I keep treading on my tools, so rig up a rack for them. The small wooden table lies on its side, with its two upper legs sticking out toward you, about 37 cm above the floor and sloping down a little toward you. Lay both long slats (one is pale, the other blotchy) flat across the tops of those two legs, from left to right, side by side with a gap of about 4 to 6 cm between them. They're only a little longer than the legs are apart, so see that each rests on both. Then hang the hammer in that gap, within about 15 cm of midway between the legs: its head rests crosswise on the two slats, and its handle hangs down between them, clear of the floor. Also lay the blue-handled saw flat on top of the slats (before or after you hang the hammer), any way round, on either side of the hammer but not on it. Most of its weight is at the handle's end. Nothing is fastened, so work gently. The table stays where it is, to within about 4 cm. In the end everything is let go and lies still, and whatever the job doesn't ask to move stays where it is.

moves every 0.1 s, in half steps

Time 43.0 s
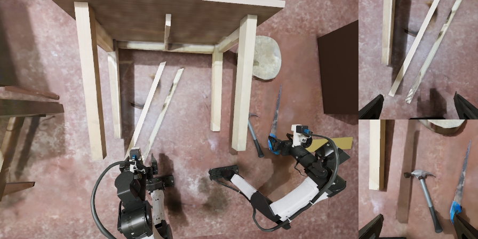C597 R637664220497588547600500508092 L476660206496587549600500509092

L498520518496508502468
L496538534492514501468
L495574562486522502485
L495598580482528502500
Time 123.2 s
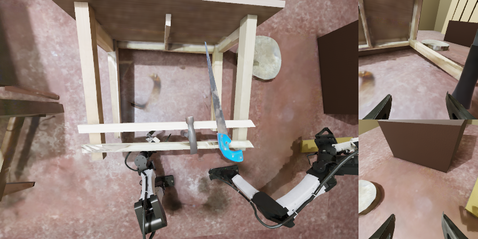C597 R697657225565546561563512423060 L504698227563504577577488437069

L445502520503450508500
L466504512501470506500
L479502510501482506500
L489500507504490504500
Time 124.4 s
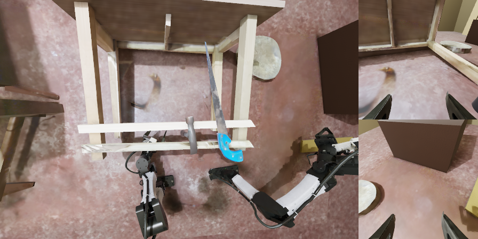C597 R697657225565546561563512423060 L497698230545505589589492456069

hold
hold
hold
hold
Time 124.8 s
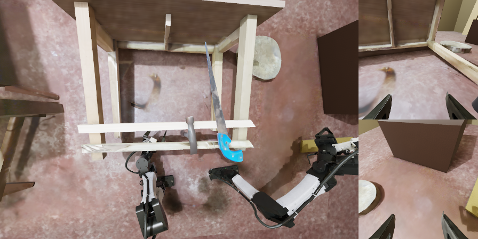C597 R697657225565546561563512423060 L497698230545505589589492456069

hold
hold
hold
hold
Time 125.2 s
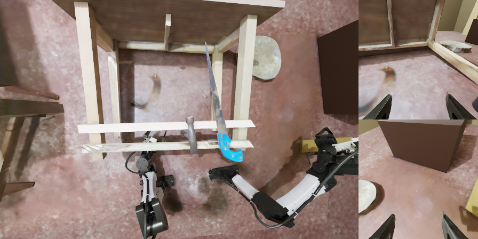C597 R697657225565546561563512423060 L497698230545506589589492456069

hold
hold
hold
hold
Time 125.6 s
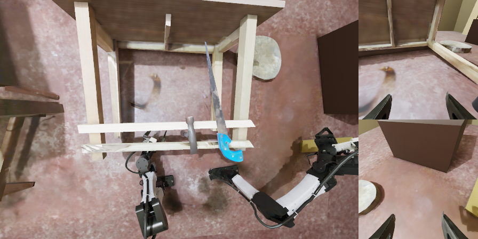C597 R697657225565546561563512423060 L497698230545506589589492456069

done
